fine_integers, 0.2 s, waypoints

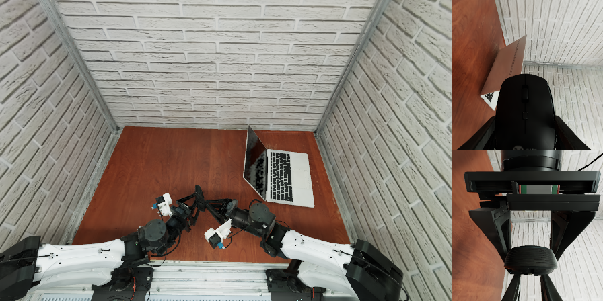R 187 2 214, 43 90 -5, 7 2 100, 20. L 201 44 212, 82 -57 -6, 8 1 100, 58. Camera -122 -45 882, 63 -1 -78, 1 -100 2
18672,246,21409,5180,20381,19612,1982,20124,4372,21154,14660,8236,6956,5765

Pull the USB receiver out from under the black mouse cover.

18123,414,20806,4977,20765,19736,2100,20096,4208,21466,14574,8227,6864,5040
